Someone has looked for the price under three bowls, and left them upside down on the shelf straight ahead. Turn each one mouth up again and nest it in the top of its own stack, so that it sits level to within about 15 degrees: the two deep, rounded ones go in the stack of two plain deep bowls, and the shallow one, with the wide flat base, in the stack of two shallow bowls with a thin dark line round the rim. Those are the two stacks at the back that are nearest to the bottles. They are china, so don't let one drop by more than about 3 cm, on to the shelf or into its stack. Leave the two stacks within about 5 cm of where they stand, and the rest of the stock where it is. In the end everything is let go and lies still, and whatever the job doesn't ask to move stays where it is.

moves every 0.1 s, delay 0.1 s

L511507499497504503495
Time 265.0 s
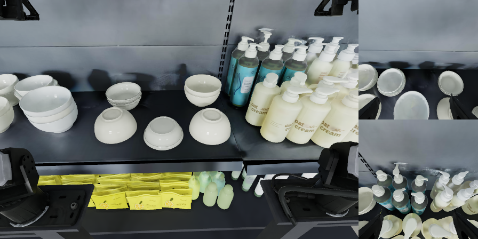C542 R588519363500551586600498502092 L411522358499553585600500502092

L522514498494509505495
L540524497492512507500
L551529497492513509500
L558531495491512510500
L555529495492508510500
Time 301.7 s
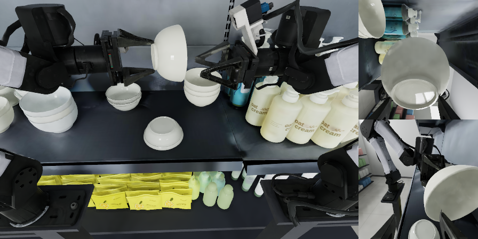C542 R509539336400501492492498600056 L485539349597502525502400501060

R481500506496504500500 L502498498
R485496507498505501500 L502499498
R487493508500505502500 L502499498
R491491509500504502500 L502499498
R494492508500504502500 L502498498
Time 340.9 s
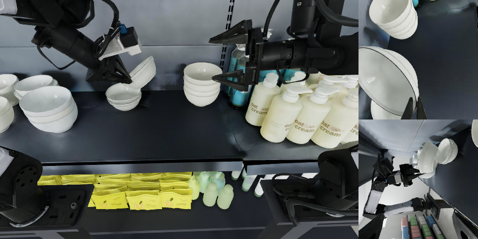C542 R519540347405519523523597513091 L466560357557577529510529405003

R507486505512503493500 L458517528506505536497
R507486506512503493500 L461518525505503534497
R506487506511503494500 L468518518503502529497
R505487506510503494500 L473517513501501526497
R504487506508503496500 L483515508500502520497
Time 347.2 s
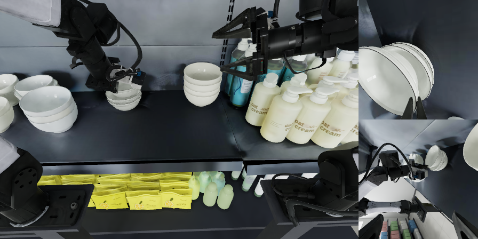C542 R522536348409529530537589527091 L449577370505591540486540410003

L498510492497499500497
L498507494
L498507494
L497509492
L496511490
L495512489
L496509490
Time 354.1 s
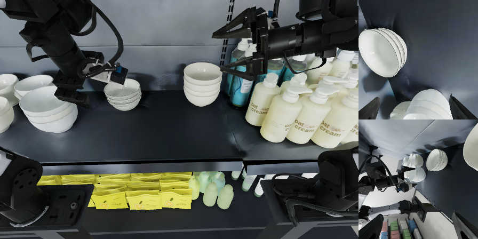C542 R522536348409529530537589527091 L443565352503593536486536408091

L503494505
L503494505
L503494505
L503493505
L503494505
L502495504
L502497503
L502497503
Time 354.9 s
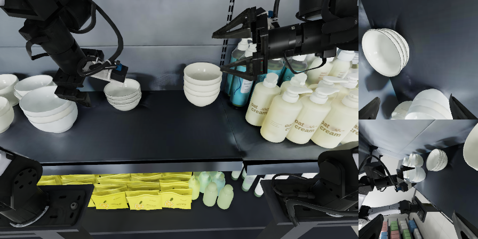C542 R522536348409529530537589527091 L443564353504593537486538408091

L502497503
L502497503
L502497503
L502498503
L502499502
hold
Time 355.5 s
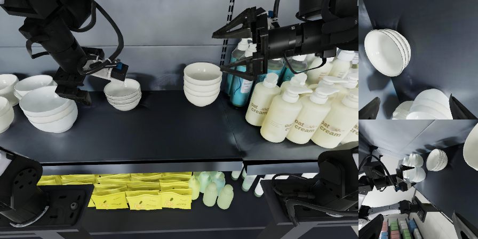C542 R522536348409529530537589527091 L443563353504592538486538409091

done
